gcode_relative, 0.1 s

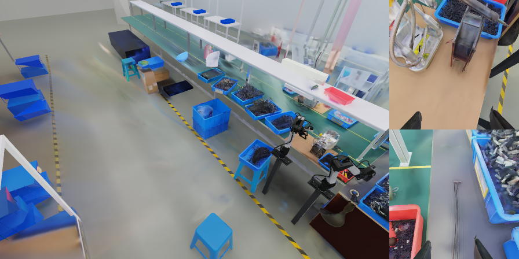R 356 -380 135, 85 -12 -51, -12 -99 4, 40. L 332 220 144, 20 -72 -67, -93 -34 9, 67. Camera -1525 -410 1645, 40 62 -67, 84 -54 0

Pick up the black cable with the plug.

T1 G91 G1 X4.1 Y-5.7 Z-10.2 A-0.2 B-1.5 C-0.7 S40.1
T2 G91 G1 X3.5 Y-10.8 Z-12.7 A-1.3 B0.2 C-2.4 S65.8
